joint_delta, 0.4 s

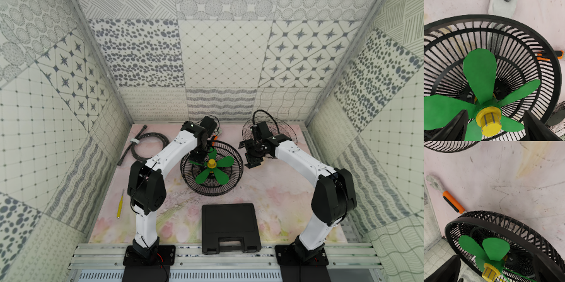R joints 24 101 83 -43 -12 93, 390 -98 147, 34 37 -86, -83 -31 -46, 80. L joints -31 112 105 -67 -8 -98, 386 102 156, 28 -3 -96, 89 -37 27, 64. Camera -109 61 875, 63 -1 -78, 0 -100 1

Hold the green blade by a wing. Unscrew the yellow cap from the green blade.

R515566595423453616499 L478588640371544379499
